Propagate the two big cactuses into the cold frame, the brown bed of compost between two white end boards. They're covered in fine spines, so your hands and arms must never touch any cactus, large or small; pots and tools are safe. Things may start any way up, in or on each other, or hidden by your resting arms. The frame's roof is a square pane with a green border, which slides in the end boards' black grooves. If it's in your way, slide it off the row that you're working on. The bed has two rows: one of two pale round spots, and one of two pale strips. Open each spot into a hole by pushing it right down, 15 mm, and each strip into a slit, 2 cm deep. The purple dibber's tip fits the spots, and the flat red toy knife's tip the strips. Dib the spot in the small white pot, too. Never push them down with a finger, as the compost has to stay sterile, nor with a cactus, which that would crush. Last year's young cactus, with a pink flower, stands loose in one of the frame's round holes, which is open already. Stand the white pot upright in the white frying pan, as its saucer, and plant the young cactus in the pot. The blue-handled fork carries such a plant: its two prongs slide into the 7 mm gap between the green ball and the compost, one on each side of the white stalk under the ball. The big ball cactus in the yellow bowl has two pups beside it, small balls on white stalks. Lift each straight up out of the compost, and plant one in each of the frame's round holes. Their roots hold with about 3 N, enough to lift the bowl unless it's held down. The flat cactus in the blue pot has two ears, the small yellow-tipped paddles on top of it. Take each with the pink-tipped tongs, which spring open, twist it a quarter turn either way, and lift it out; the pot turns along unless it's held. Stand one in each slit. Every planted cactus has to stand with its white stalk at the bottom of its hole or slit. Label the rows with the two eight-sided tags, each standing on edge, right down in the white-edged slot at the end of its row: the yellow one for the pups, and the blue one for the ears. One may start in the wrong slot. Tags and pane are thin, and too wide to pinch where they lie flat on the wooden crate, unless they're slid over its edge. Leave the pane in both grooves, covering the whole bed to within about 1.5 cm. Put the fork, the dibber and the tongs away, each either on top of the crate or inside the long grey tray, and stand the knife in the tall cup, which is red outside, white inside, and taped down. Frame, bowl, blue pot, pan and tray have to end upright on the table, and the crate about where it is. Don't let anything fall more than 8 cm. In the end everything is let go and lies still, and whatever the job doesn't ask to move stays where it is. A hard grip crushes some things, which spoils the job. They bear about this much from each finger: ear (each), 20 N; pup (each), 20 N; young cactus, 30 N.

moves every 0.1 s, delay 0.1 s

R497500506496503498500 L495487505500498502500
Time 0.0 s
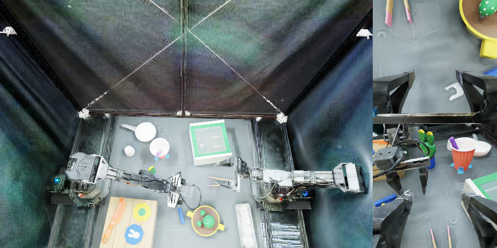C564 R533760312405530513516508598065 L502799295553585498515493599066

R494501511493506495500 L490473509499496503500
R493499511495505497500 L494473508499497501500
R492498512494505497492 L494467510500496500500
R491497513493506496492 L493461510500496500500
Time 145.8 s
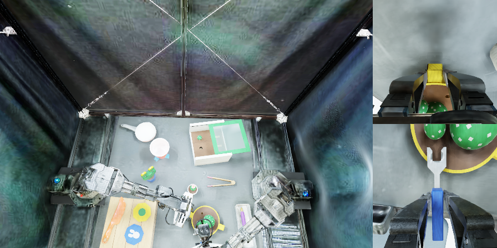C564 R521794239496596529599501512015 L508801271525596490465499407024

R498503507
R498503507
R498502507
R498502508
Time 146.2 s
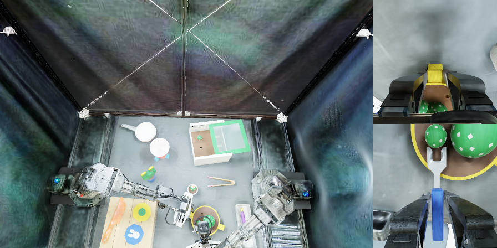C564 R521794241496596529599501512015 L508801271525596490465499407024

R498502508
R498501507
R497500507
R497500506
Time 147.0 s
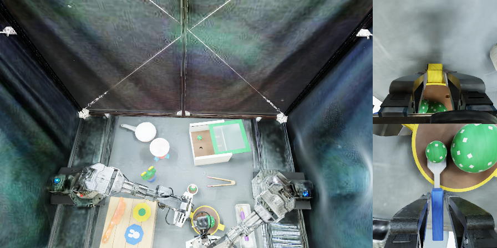C564 R520795246496596529599501512015 L508801271525596490465499407024

hold
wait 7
R499502500502500500490
R499502500504500500490
R499502499505500500490
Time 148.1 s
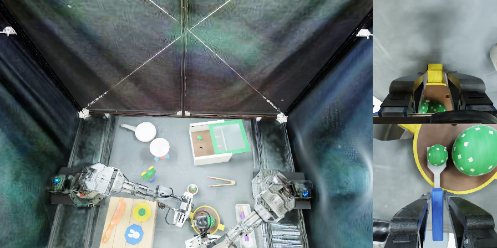C564 R519795247495595530599501512015 L508801271525596490465499407024

R500502499506500501490
R500500499506500501490
R499499499507500501490
R500497499506500501490
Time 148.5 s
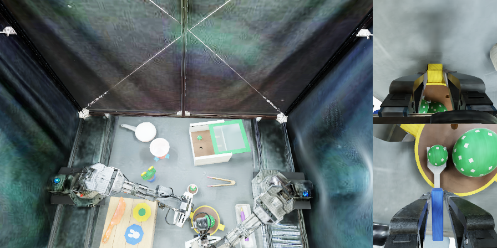C564 R519795247495593536599501512015 L508801271525596490464500407024

R500495499506500501490
R499494500505500501490
R500494499505500501490
R501496499503500501490
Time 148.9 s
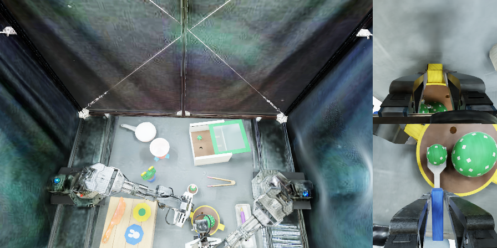C564 R519793247495591541599500512015 L508801271525596490465500407024

R501498498
R500500497
R501500497
R501500497
R501500497
R501500497
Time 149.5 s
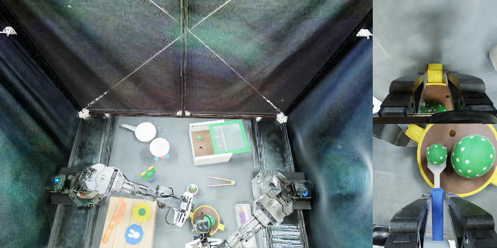C564 R519792248494590543599501512015 L508801271525596490465500406024

R501501497
hold
hold
hold
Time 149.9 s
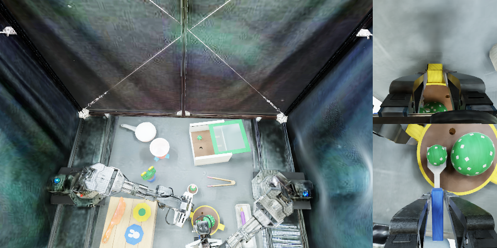C564 R519792247494590543599501512015 L508801271525596490465500406024

hold
hold
L500500499500500500519
L500500500500500500519
L500500500500500500515
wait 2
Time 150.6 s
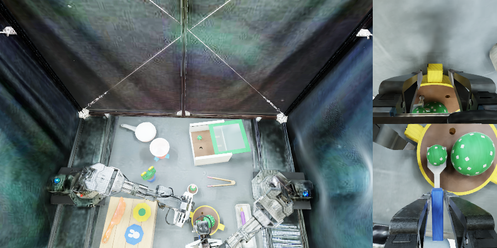C564 R519792247494590543599501512015 L508801271525596490465499406041

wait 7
L499492501
L498482501
L497475501
L498468501
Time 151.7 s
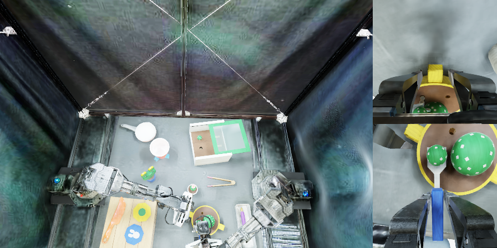C564 R519792247494590543599501512015 L507800271523597490464499407041

L499467500
L499469501
L494474503501505498500
L489477503503510497500
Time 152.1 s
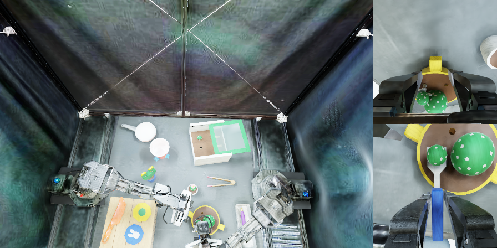C564 R519792247494590543599501512015 L506791272524597490464499407041

L482478506505516496500
L474480508506519497500
L472480509507520496500
L471482510507521496500
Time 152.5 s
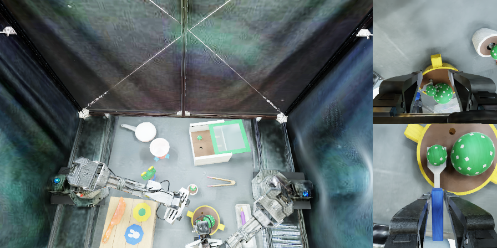C564 R519792247494590543599501512015 L500783273526596491447506416041

L471482508507521496500
L471483509507521497500
L470484510508521497500
L469485510508521497500
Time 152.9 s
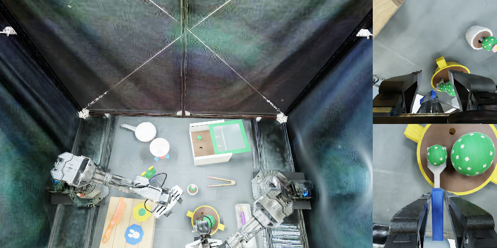C564 R519792247494590543599501512015 L491776276529595491427516434041

R499492500 L469485509508521497500
R498483499 L469487509508520497500
R489475507500504500490 L471488509508519497500
R482470514499506501490 L472490508507519497500
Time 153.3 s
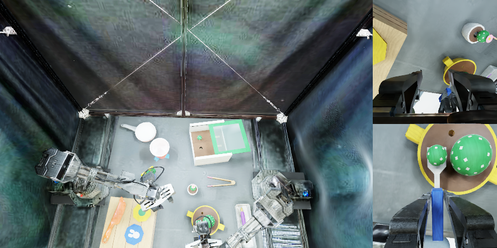C564 R519790247495590544599500512015 L481769279532594492414526455041

R481474517499506501490 L478495505506515499500
R484475527500508500490 L480495505506514499500
R487475531500509500490 L478496505506515499500
R489476530499508501490 L480496505506514498500
